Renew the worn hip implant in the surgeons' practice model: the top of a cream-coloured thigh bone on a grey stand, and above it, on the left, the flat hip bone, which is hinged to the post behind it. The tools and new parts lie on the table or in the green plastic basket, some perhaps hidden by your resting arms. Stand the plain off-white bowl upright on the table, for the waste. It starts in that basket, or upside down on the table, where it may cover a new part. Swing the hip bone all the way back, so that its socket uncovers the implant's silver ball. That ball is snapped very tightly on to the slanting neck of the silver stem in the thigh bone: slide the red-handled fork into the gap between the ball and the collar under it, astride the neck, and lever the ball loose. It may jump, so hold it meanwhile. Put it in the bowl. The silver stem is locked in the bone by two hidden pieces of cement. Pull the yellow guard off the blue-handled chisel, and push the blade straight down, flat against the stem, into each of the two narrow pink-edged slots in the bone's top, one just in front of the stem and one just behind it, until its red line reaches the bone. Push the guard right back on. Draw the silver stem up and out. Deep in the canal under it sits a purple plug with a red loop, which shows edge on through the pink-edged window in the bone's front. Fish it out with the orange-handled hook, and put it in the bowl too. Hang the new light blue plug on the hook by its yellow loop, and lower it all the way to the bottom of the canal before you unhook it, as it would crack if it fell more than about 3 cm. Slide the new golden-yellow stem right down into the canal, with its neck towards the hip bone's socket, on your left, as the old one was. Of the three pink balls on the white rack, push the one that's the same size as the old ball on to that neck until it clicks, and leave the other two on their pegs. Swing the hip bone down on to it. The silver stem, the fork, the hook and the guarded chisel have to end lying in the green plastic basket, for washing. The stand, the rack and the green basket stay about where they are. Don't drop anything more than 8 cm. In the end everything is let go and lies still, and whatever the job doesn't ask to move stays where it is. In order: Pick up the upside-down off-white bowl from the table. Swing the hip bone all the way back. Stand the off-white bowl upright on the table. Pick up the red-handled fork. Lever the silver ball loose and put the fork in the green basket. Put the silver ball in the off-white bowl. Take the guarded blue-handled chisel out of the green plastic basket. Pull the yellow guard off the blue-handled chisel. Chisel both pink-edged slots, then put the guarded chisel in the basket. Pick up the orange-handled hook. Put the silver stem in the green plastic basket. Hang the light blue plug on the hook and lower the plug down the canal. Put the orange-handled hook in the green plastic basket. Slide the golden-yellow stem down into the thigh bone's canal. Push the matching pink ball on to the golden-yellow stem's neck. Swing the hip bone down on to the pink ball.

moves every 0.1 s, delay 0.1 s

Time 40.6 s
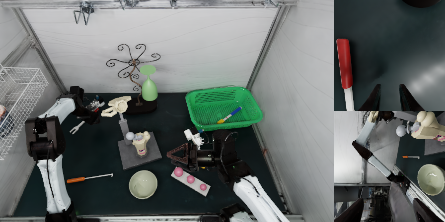C549 R505656331403519511521597516076 L405710412521593530583499444032

hold
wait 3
L503494509505498500512
L504488519509495500512
L507478532516492499506
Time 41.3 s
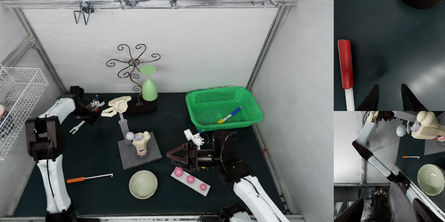C549 R505656331403519511521597516076 L405710414521592532584500445040

L508470541521490499500
L512467545525491499500
L513465546528491499500
L501477533525488498500
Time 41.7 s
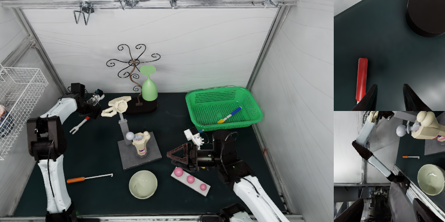C549 R505656331403519511521597516076 L407705426520584551588508454043

L488486520521485497500
L474492505514483496500
L467492498510483496500
L460490494508482496500
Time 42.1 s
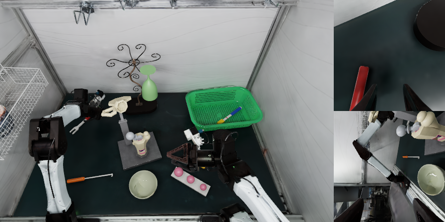C549 R505656331403519511521597516076 L405711427517579560594506465043

L468484496508486499500
L473484495506488499500
L477483495506490499500
L477485492505490499500
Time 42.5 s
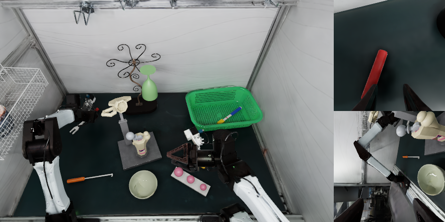C549 R505656331403519511521597516076 L397713424512578562597503477043

L477487491504490499500
L478486493504491500500
L483484496504493501500
L487484496504495501500
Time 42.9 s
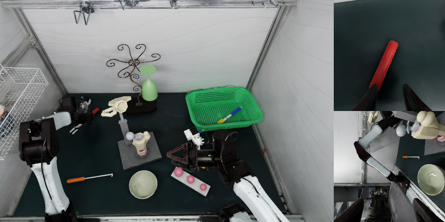C549 R505656331403519511521597516076 L392715422510578562599500485043

L488484496504495501500
L487485494504495501500
L486485494504495501500
L486485495504495501500
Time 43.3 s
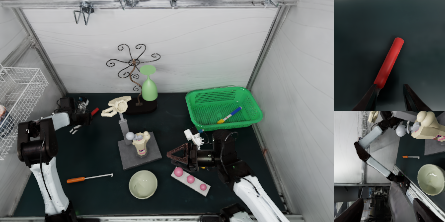C549 R505656331403519511521597516076 L390715420509578562599499488043

L489484496504496502500
L492483498504497502500
L495482498504498502500
L495482499504498502500
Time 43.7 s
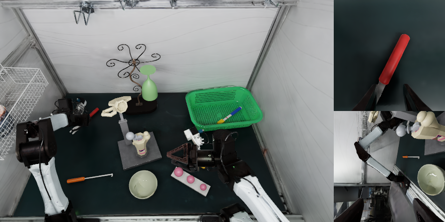C549 R505656331403519511521597516076 L388716419508578562599498490043

L495482499504498503500
L495482499504498503500
L495485499504498502500
L496491500503498502500
L497499500
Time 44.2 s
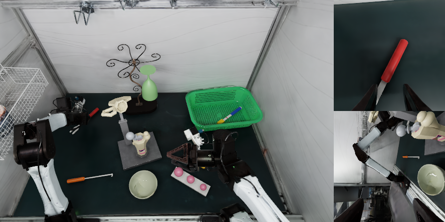C549 R505656331403519511521597516076 L387710419506576565600500491043

L498504499
L499504499
L500503500
L500503500
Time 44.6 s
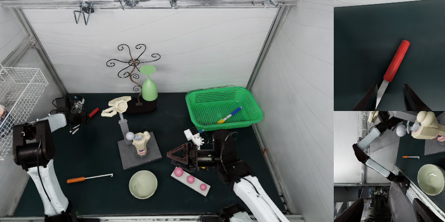C549 R505656331403519511521597516076 L386711419504576565600501492043

L501502500
L501502500
L501502500
L500502500
L500502500
L501502500
L500502500
L500502500
L501502500
L503504504500502500500
L505507509501503500500
L506512513502503500500
L506514516502503499500
L506511517502503499500
L505504515503503500500
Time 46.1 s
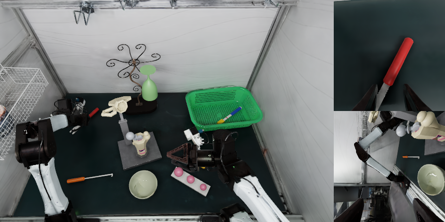C549 R505656331403519511521597516076 L386716421505576564600501492043

L505500515504503500500
L506500514503503500500
L506503514502503499500
L507505513502502499500
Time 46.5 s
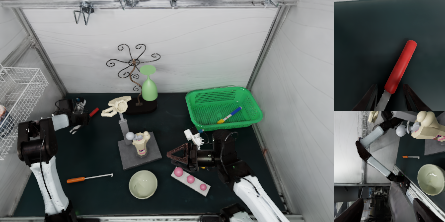C549 R505656331403519511521597516076 L386717423504575566600501492043

L507504510
L508503510501503499500
L508502510501503499500
L508501509501503499500
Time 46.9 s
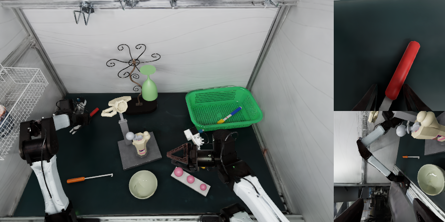C549 R505656331403519511521597516076 L385718424504575566600501492043

L509502507
L509501506
L509501506
L509500506501503499500
L509500506
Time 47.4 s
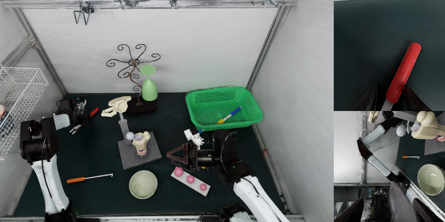C549 R505656331403519511521597516076 L385719425504575566600501492043

L508500505
L506500503
L502500501
hold
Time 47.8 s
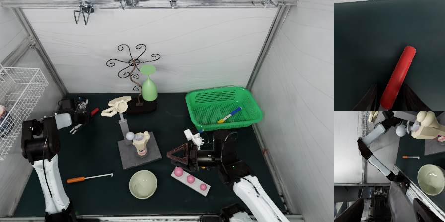C549 R505656331403519511521597516076 L388719426507575566599500490043

hold
hold
L499500500500500501460
L499500500500500501460
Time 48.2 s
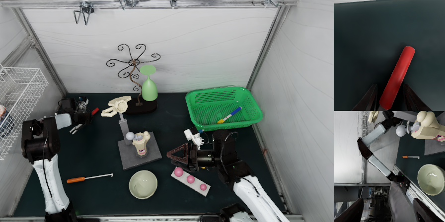C549 R505656331403519511521597516076 L388719427507574566599500489033

L499501499500499500477
L499501499500499500482
L499501499500500500483
L499501499500500500483
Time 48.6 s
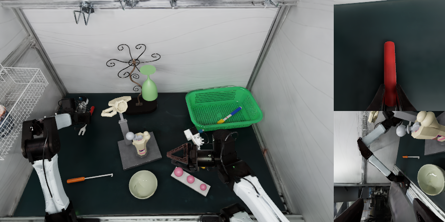C549 R505656331403519511521597516076 L388719427507574567599500490018

hold
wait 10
R500500500500500500469 L501499497498500500490
R500500500500500500469 L501496495497500500490
R500500500500500500483 L506484494498502500490
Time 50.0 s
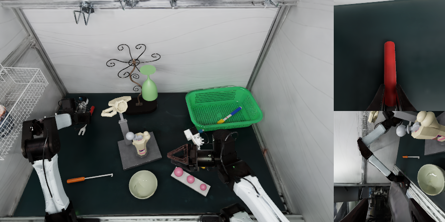C549 R505656331403519511521597516045 L388719427507574567599500490018

L511472493499505500490
L521463489502509500490
L531454488507514501490
L533452490510514501490
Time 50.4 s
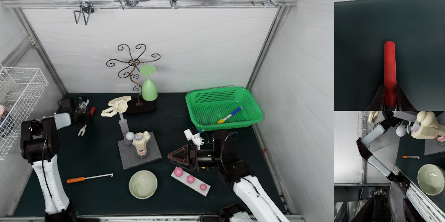C549 R505656331403519511521597516045 L390717424510575565599499486018

L536456487511516500490
L536461483512517500490
L535466480511518500490
L535466477512519500490
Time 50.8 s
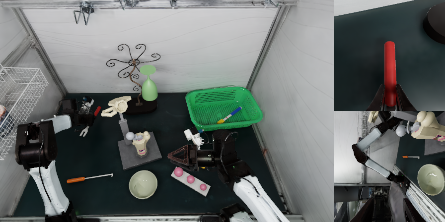C549 R505656331403519511521597516045 L401710416521572566595500470018

L535463476513520500490
L533463474513520500490
L530463472513520500490
L528465470513520499490
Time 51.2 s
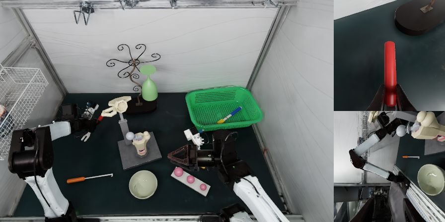C549 R505656331403519511521597516045 L410706407533568566589501454018

L525468469512519499490
L524469466512520499490
L523470464512520499490
L522471462512520498490
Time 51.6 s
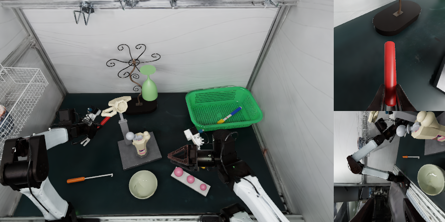C549 R505656331403519511521597516045 L417701396545563564579504439018

L521472460511520498490
L521474458510520498490
L518476457509520498490
L517478455508519498490
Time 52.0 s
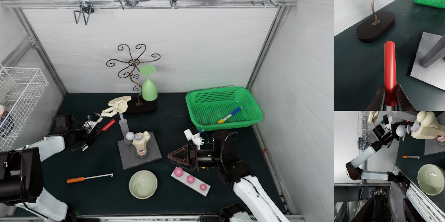C549 R505656331403519511521597516045 L422696386556557560569509428018

L517480454508519497490
L517482454507519497490
L519483453507519497490
L521483452507520497490
